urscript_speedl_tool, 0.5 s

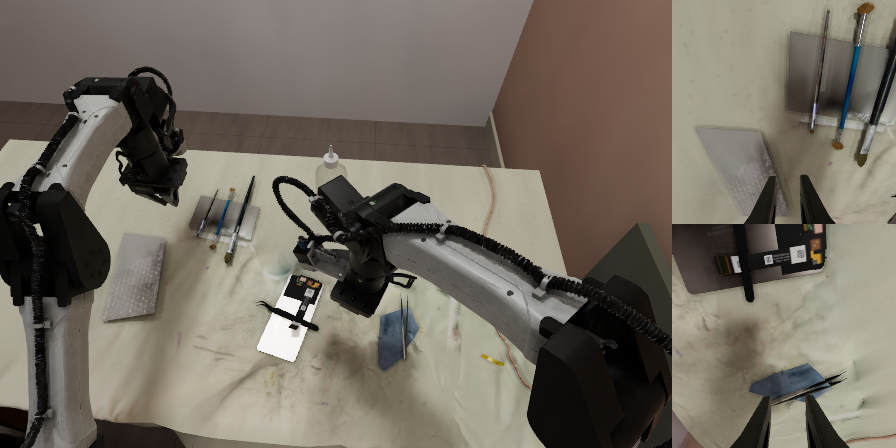R 37 601 301, -6 99 9, 45 -6 89, 25. L -323 604 512, 0 100 5, 100 1 -9, 17. Camera 716, 0 80 60, 100 0 0

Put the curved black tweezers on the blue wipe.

speedl(in_tool([0.198, -0.063, 0.076, 0.05, 0.05, -0.11]), a=5) # right
rq_move(184) # right
speedl(in_tool([-0.049, -0.039, -0.027, -0.01, -0.08, 0.00]), a=5) # left
rq_move(206) # left
